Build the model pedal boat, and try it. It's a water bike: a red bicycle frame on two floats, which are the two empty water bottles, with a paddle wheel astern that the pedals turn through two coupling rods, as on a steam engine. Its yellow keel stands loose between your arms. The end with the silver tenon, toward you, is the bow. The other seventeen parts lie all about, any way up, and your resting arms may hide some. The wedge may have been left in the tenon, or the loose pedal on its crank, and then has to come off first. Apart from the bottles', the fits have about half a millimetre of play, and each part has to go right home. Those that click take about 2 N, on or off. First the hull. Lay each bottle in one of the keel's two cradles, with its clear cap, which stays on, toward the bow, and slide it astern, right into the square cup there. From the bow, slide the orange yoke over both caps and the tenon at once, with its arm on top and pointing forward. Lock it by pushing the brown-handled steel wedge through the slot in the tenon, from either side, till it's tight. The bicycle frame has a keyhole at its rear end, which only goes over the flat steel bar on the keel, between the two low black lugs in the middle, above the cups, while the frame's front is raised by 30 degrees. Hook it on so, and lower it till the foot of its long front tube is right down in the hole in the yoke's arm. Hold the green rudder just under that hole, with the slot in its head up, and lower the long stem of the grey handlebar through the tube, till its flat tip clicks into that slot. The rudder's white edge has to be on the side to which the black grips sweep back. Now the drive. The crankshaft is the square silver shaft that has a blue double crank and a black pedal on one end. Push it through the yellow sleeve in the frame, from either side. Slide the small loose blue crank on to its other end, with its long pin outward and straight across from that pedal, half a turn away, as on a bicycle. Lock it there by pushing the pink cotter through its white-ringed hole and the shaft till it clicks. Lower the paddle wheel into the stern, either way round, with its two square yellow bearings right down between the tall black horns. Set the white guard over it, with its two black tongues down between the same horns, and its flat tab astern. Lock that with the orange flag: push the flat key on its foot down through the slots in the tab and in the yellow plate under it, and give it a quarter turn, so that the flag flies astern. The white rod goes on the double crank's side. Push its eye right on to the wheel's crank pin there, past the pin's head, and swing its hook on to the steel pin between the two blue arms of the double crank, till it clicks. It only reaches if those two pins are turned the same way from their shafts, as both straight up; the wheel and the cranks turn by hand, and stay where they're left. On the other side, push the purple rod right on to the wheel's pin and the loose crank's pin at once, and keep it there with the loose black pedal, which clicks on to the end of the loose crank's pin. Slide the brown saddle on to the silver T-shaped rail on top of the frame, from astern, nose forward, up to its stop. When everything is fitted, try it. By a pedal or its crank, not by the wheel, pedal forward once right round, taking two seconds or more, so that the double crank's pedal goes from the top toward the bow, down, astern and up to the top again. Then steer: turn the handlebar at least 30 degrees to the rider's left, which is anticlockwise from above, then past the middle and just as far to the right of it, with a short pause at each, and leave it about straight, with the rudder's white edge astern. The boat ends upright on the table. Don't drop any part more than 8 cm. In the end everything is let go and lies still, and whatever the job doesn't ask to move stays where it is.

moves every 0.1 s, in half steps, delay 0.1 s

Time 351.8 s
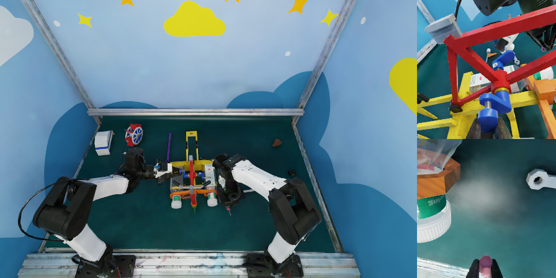C552 R523705324492598480596513526010 L472688355595526515506532405016

R529380531541496535491
R528386529542494533491
R514400537543490530491
R503412547545488529491
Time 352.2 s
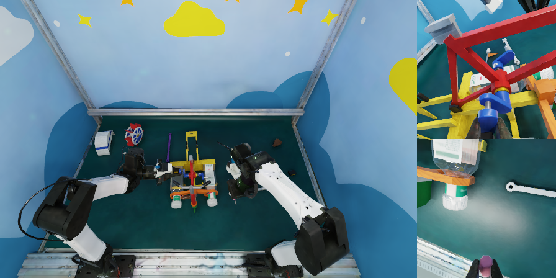C552 R527688328475597500593524529010 L472688355595526515506532405016

R481424565550486530491
R468430582552486531491
R449438596554486531491
R441444603552486529491
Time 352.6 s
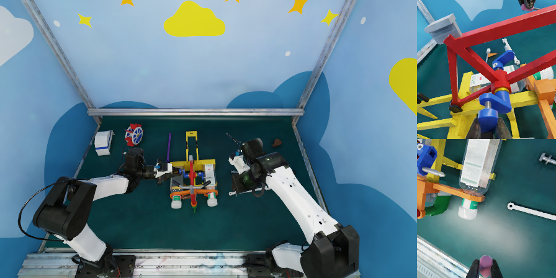C552 R526681334463592515588529538010 L472688355595526515506532405016

R442450599549488526491
R435460599544488526491
R427464598542488526491
R420466597541488529491
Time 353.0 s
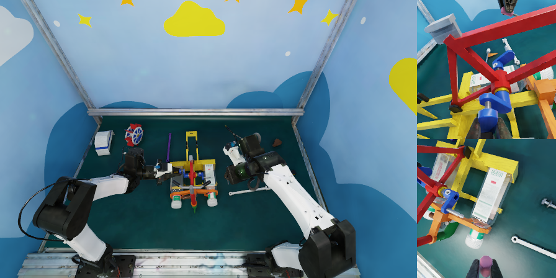C552 R518678345453584527583531547010 L472688355595526515506532405016

R441468578535492522491
R438464573535492524491
R431462571538490526491
R419466575539488529491
